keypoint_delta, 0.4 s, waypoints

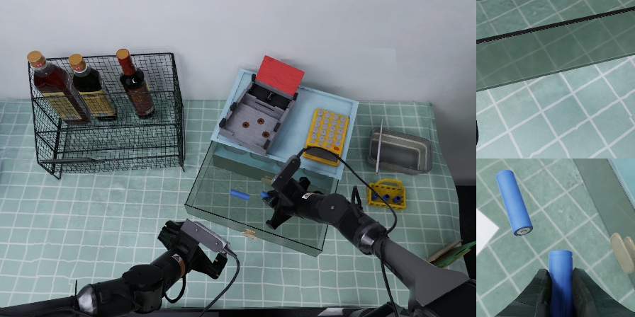R 89 823 283, -50 77 39, 62 1 78, 14. L -65 797 177, 36 77 54, 84 0 -55, 99. Camera 937, 1 90 43, 100 -1 0

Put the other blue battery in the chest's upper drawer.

R501507499505502504499502495 L500500500504500498496500502
